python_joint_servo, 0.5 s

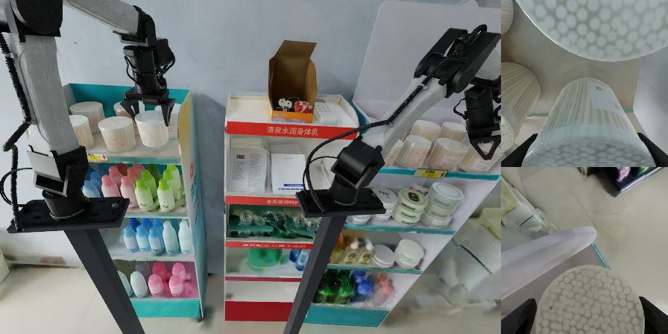R joints -68 135 119 -59 28 59, 121 -818 73, -35 -38 -86, -76 65 2, 93. L joints -25 99 75 -68 0 -15, 275 183 92, -2 0 -100, -17 -98 0, 86. Camera -418 -1 408, 81 -14 -57, -13 -99 6
right.servo_j([-1.186, 2.358, 2.075, -1.031, 0.482, 1.022])
right.gripper.move(0.093)
left.servo_j([-0.433, 1.721, 1.313, -1.185, 0.004, -0.256])
left.gripper.move(0.086)

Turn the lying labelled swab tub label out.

right.servo_j([-1.188, 2.210, 2.114, -1.180, 0.372, 1.020])
right.gripper.move(0.085)
left.servo_j([-0.426, 1.709, 1.368, -1.261, 0.001, 0.123])
left.gripper.move(0.081)
